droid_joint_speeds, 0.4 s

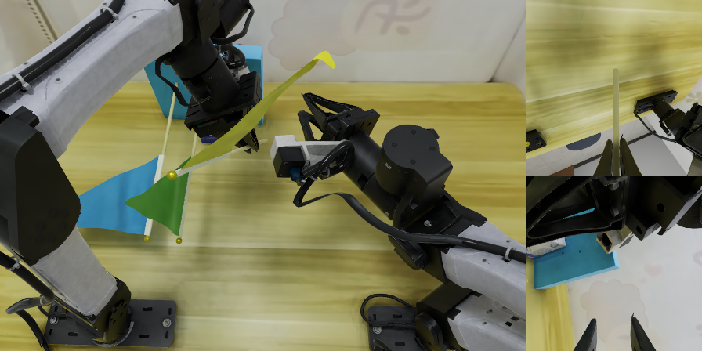R joints 36 55 17 31 -1 -69, 272 -47 210, 79 60 -11, 30 -23 93, 27. L joints -28 98 90 -84 30 -30, 227 35 186, -26 -42 -87, 10 -91 41, 5. Camera -83 -1 720, 44 3 -90, 3 -100 -2

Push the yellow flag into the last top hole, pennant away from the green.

[-0.61, 1.34, 0.29, 0.79, -1.02, -0.62, 0.71, -0.10, -0.10, -0.07, 0.14, -0.31, -0.08, 1.00]
